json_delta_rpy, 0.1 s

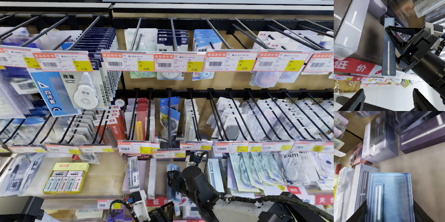R 251 -72 53, 71 41 -57, -4 -79 -62, 55. L 122 -27 81, 74 -53 -41, -2 -63 77, 67. Camera -94 -14 749, 72 -5 -69, -5 -100 1

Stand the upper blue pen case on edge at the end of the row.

{"right": {"grip": 0.47}, "left": {"rotation": {"roll": 0.1, "pitch": -0.2, "yaw": 0.1}}}
